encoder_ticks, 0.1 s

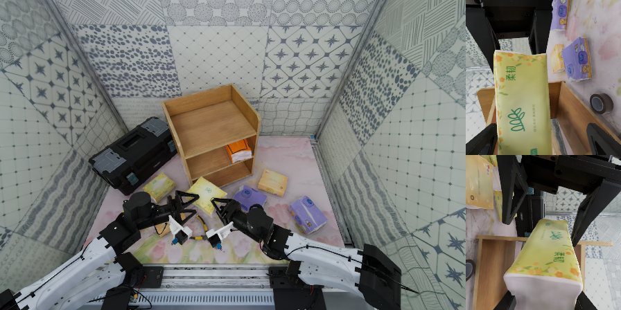R joints 60 57 24 26 6 -90, 191 -4 231, 57 81 -11, 7 9 99, 44. L joints -36 42 28 -4 27 97, 195 75 220, 42 -86 -28, -16 23 -96, 90. Camera -107 -65 881, 63 0 -78, 0 -100 0
2734,2694,2326,2347,2114,1027,44,1643,2530,2363,2008,2354,3152,90

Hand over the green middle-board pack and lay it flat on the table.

2731,2683,2327,2351,2106,1021,0,1619,2588,2408,2034,2330,3173,50
